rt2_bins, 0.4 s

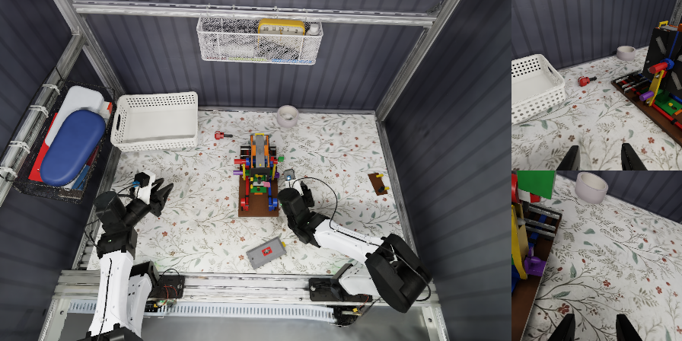R 323 -166 115, 88 -11 -45, 6 -93 35, 34. L 274 261 201, 84 -49 -24, -51 -86 -1, 34. Camera -100 -15 981, 48 -1 -88, 2 -100 2

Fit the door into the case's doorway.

0 131 91 121 138 135 108 160 128 128 128 128 128 128 162
